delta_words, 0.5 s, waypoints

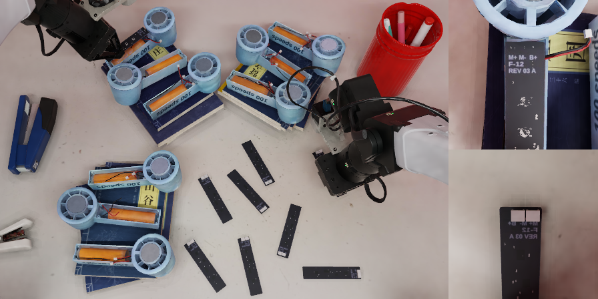R 203 697 289, -7 98 16, 92 0 39, 18. L -193 616 505, 40 89 23, 66 -10 -75, 19. Camera 711, 1 90 44, 100 -1 0

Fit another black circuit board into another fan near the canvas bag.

R right 2 down 4 near 4 tipnear 1 close 18 L right 1 up 1 near 3 tipaway 0 close 19
